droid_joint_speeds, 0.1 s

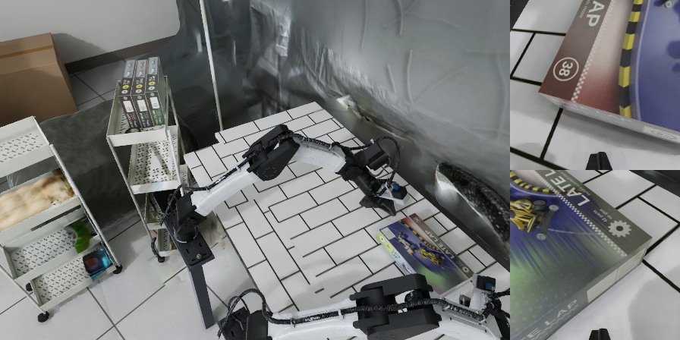R joints -35 147 117 -44 -59 -72, 517 -371 31, 60 62 -50, 72 -69 1, 0. L joints -16 146 116 -19 37 50, 565 -80 34, 34 -72 -60, -94 -26 -21, 0. Camera -142 -441 930, 36 59 -72, 85 -52 0

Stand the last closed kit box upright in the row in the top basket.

[0.00, 0.02, 0.00, -0.01, 0.00, -0.02, 1.00, 0.00, 0.01, 0.02, 0.00, 0.02, 0.00, 1.00]
